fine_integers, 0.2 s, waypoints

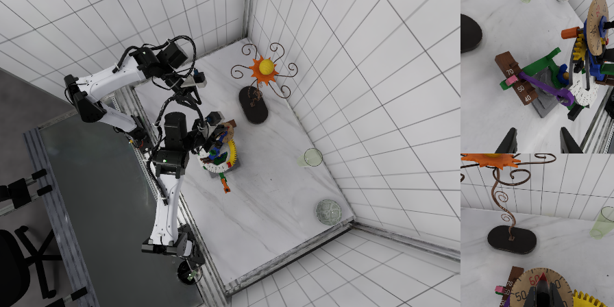R 361 48 322, 88 8 -47, 11 -99 3, 12. L 323 211 242, 32 -73 -60, -59 -65 48, 39. Camera 297 -149 976, 8 16 -98, 89 -45 0
36094,4828,32183,-26636,-1657,-16050,1219,32278,21056,24152,22410,-5924,7147,3867

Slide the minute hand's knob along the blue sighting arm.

35603,6689,30584,-26836,-1781,-15837,0,32278,21055,24150,22411,-5930,7148,3854
